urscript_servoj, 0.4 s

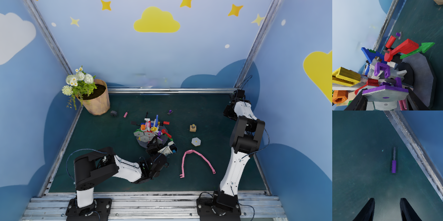R joints -17 127 103 -42 5 14, 497 -477 77, 37 -21 -91, -54 -84 -3, 34. L joints -67 112 44 45 -61 42, 297 -13 115, 98 -7 -18, -19 -46 -87, 54. Camera -122 -54 889, 63 0 -77, 0 -100 0
servoj([-0.3024, 2.2225, 1.7981, -0.7285, 0.0862, 0.2478]) # right
rq_move(162) # right
servoj([-1.1646, 1.9482, 0.7627, 0.7924, -1.0645, 0.7323]) # left
rq_move(110) # left

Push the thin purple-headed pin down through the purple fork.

servoj([-0.3140, 2.2967, 1.8755, -0.7434, 0.1213, 0.2684]) # right
rq_move(165) # right
servoj([-1.1597, 1.9539, 0.7685, 0.8031, -1.0783, 0.7312]) # left
rq_move(221) # left
